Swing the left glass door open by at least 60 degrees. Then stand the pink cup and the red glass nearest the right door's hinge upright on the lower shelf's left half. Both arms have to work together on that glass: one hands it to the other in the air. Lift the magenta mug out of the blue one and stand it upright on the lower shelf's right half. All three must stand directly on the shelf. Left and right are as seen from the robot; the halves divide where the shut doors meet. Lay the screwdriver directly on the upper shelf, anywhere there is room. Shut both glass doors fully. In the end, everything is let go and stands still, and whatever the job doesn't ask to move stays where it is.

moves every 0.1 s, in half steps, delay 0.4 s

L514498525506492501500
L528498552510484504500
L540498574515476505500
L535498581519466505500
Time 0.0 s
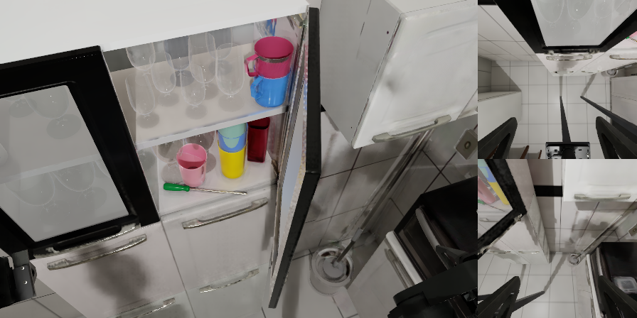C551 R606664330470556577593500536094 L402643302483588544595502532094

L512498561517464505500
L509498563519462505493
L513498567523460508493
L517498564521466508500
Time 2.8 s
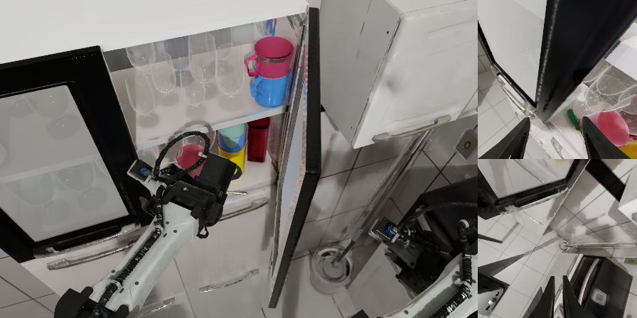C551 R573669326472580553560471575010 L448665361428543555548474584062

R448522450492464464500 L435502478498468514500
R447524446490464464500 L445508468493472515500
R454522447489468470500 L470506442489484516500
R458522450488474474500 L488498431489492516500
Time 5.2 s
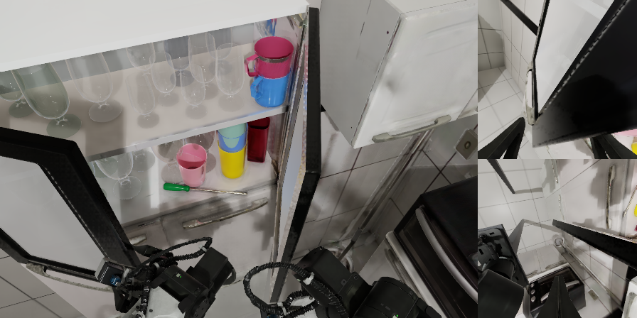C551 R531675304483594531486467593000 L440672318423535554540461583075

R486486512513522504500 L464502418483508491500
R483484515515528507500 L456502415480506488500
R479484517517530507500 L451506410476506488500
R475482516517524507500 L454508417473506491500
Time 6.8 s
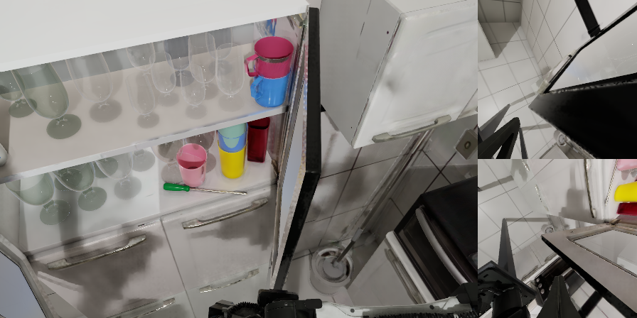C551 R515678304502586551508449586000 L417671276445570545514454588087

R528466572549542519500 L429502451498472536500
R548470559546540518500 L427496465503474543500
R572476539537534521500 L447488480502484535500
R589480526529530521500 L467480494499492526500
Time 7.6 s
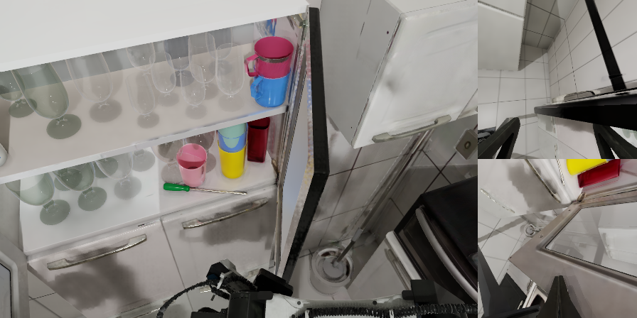C551 R518678318523566572542427554000 L398673258423561518483453587087

R597480527515526505500 L494494491499496508500
R594480531514526500500 L495496493499498506500
R587482536514526498500 L497498495
R579482536516524499500
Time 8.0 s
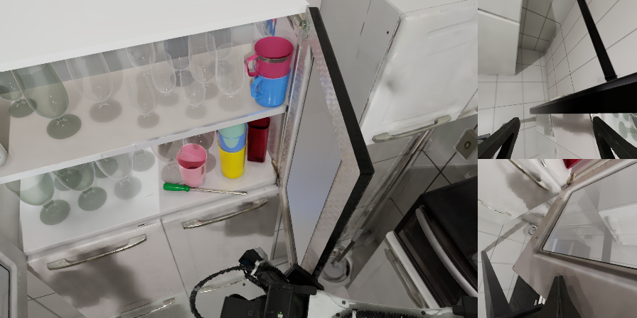C551 R529677320525566571556431545000 L397672259421558519487453587087

R567482536518520499500
R561484537518518499500
R552484538518516499500
R544484538518512499500
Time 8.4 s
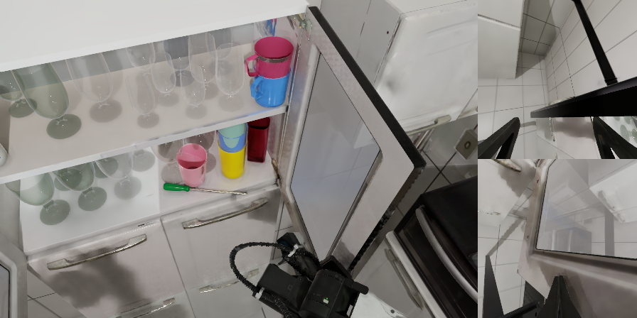C551 R547677323536566566569434529000 L396671258418555518488453588087

R534482536518508499500
R524482537518506499500
R518480536518504501500
R515478533518504501500
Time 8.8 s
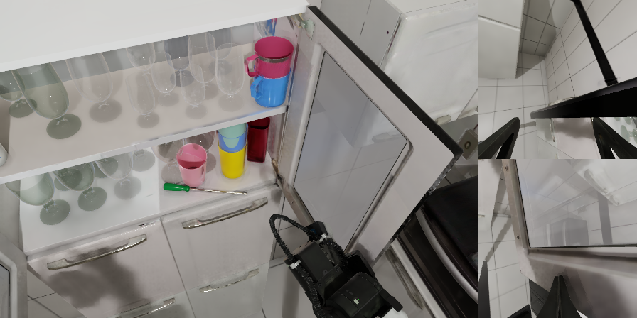C551 R559677325545564562574434515000 L396671258418555518488453588087

R515478531520504501500
R513478529520504501500
R514478527520504500500
R516476527520506500500
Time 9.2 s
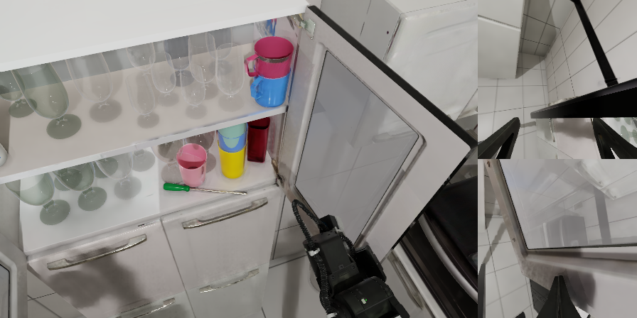C551 R564677328549563560574434510000 L396671258418555518488453588087

R512476524520504500500
R509476520518504499500
R505476517516502499500
R503476515516502499500
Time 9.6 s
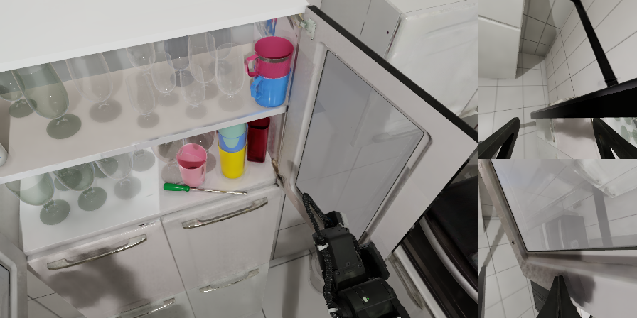C551 R566678330549563560575434507000 L396671258418555518488453588087

R503476515516502501500
R503476515516504501500
R504480513514504500500
R505484509510502500500
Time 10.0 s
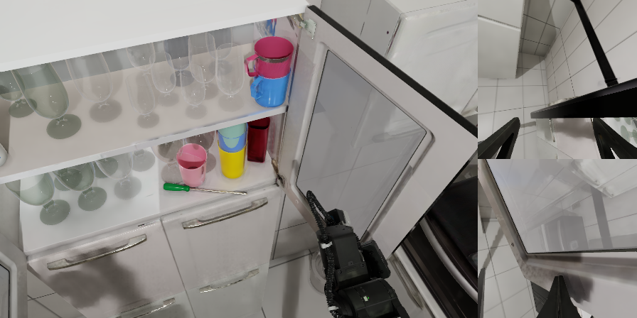C551 R567678331550562561575434506000 L396671258418555518488453588087

R505488505507502497500
R506494501
hold
R502500498
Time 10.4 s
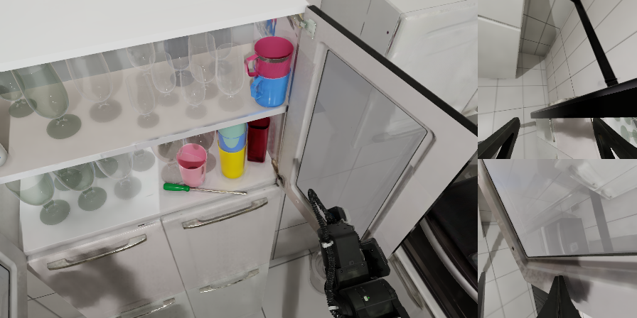C551 R566676333549560563576435503000 L396671258418555518488453588087

hold
hold
hold
hold
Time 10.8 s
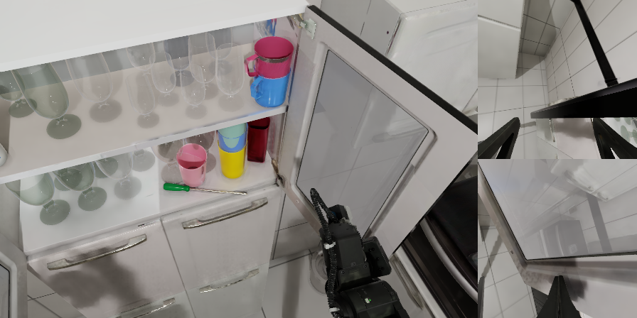C551 R567675333550558565575434501000 L396671258418555518488453588087

hold
R473506514496488501504 L505496517501502504500
R448510528494478501500 L510492534503504509500
R426512542492468501514 L520488536500508510500
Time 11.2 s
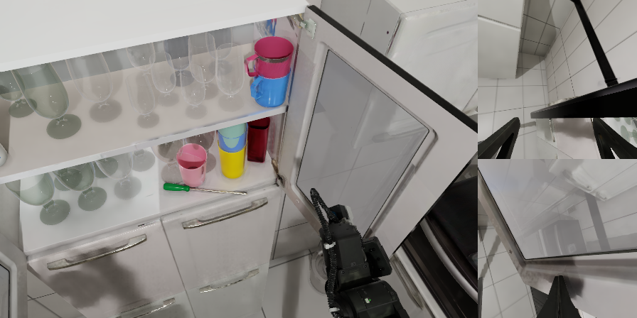C551 R567675333551557565575434500000 L396671258418555518488453588087

R418510549494466501505 L523486520496506511500
R440498538499476504500 L511480496498498510500
R436494542501474504500 L512470492500500512500
R427492546499470506505 L515468495498506512500
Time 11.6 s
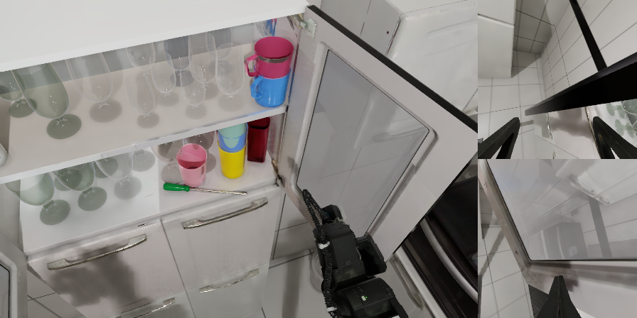C551 R565676334548558566574433505000 L397671261419554523492451587087

R432490541499472506506 L514472498496510513500
R423490545499470506507 L516480511495514515500
R414488548499468508506 L519486522495522517500
R421484543501470508500 L518488523495522517500
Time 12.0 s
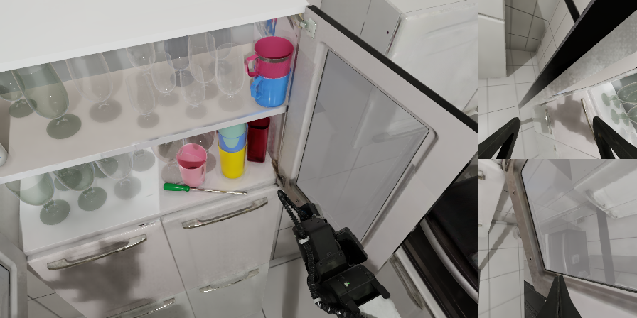C551 R555679340540561569570432520000 L402671267421554530500451587087

R417486546501470508505 L518494536493522519500
R411488545501466508505 L520502548492524521500
R415488542501470508500 L518504548492522521500
R409488543501468508505 L521502554492526521500
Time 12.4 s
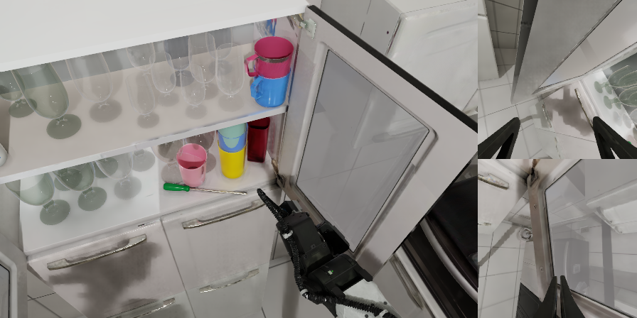C551 R546681345532563571566431532005 L407671272425553540512452587087

R403488546499466508505 L522500559492526521500
R412488541499468508500 L519500552493524519500
R408490541499466508500 L521502554493524519500
R401492542499464508500 L524502559493526519500
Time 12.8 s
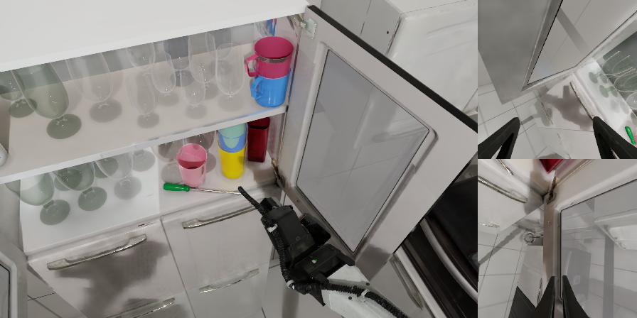C551 R536683350524565572560432541010 L410673277428551547523454586087

R408492537499468508500 L522504550493522515500
R402494538499466508508 L525506555491524515500
R398494539499464508508 L528508558492526513500
R404492536501468508500 L526508551492522513500
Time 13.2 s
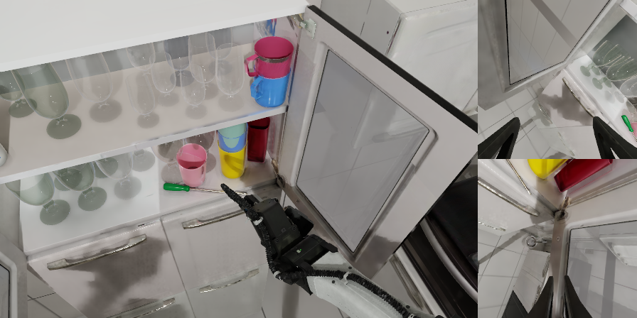C551 R526684355515566573554432550013 L413674285431548554536457583087

R400496535501466508500 L527510553494524513500
R396496537499464508500 L528510558494526513500
R405494534499468508500 L524508551494524511500
R398496535499466508507 L525506555496526511500
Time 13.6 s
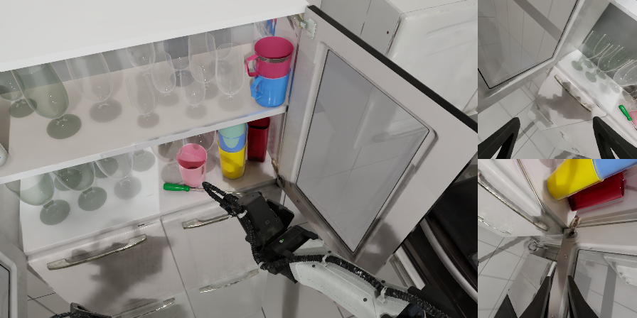C551 R517686359508568573547433558021 L416676291434545560546462580087

R395500532499462508507 L528506560496530511500
R401500529499466508500 L527508553496526511500
R397502529499464508500 L530508558496528511500
R393502530501462508500 L532506560498530512500
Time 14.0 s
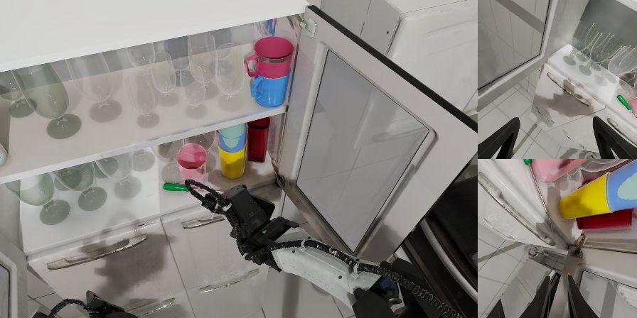C551 R505688364498569572537434565022 L420678299439544566558468575087

R402500527501466508500 L527504553500528510500
R398504527501464508500 L529506556500530512500
R392506526499462508500 L532504560502534514500
R398502525501464508500 L531504556502530513500
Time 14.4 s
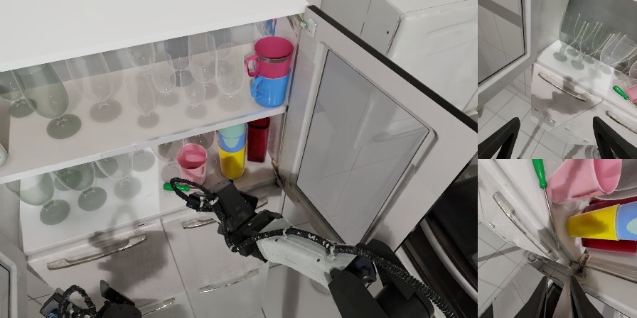C551 R495690369490570570528434570027 L422681306444543571568475569087

R396510524499464508500 L534504559502534514500
R398512525499464508500 L535500565503536515500
R411510523499468508500 L531500556504532511500
R419514520501470508500 L531502554506532513500
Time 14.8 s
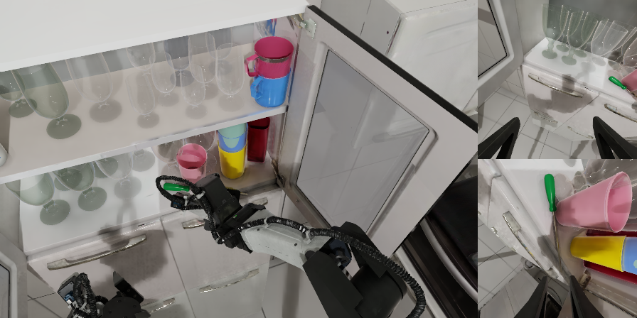C551 R485693372482571568520435573027 L425684312450543575576481562087

R426514519501474508500 L533498553508534512500
R427516524501476508500 L533500553508532514500
R438510518499480508500 L527494541508526510500
R449508515498482510500 L528490539509524508500
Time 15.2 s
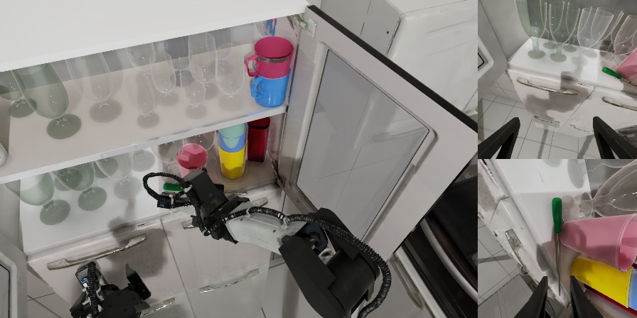C551 R474697377475571565509435575027 L428688320459542581586490550087

R455506514500486510500 L524490535509522508500
R459508515500488510500 L523496532507522507500
R463510516498488510500 L521498530507520507500
R464508518498490510500 L519496528507518505500
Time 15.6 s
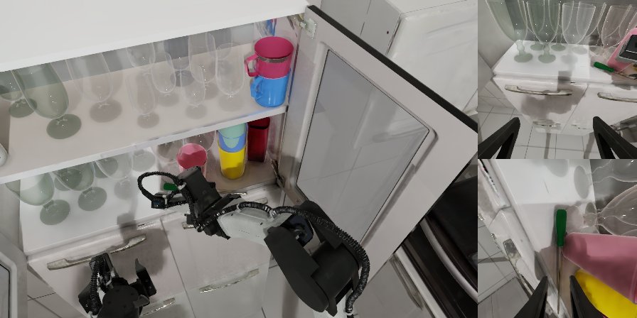C551 R470700380471572564505435576027 L430690325466541585592495540087

R462506518498490510500 L519496528505518505500
R466508518498490510500 L520496526505518505500
R469506515499490508500 L518494523506514503500
R474502512499490508500 L515492519508512501500
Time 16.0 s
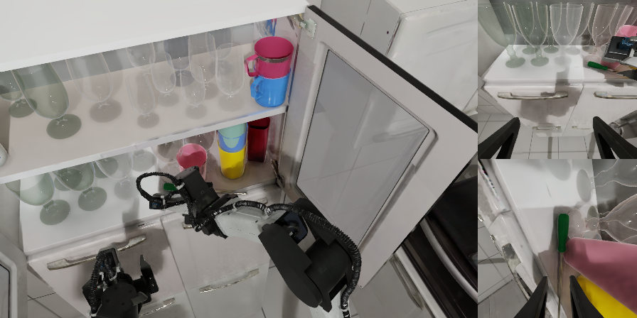C551 R467702381470571563503435576027 L432691329471539588595499531087

R474498512499492508500 L513488517508508501500
R474498510498492510500 L512488514508506499500
R476498510498492510500 L510492512504506499500
R476500508498492510500 L510494510504506499500
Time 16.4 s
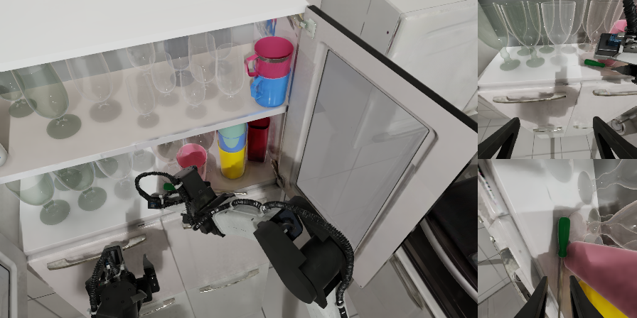C551 R466704383469571563502435576027 L433692331475539589596502527087

R481500507499494508500 L509494508504506499500
R485498503499496506500 L507494507
R492498501 L503494505
L502496502
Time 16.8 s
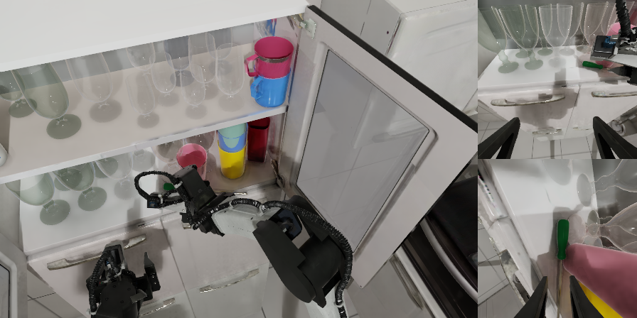C551 R465703383467571562502435576027 L433692332476537590597501525087

hold
hold
hold
R494506513502502498500
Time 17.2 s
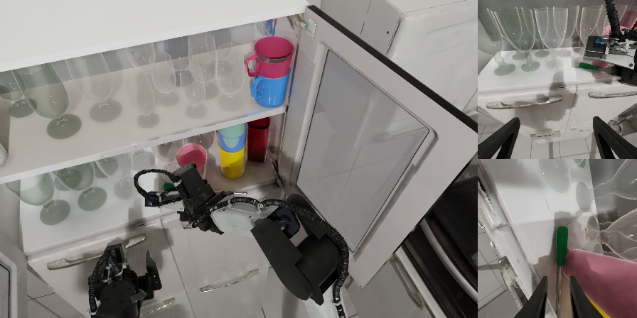C551 R463703384464570561502435576027 L434691332478536591597501523087

R486510524502504498500
R482516531
R486520532502504498500
R493520527
R496520526
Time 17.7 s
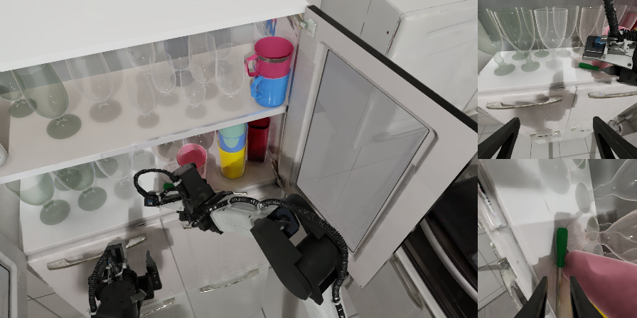C551 R461704385463570561503435576027 L434691333478536591597501523087

R499514518
R497510516
R498510514
R498506514
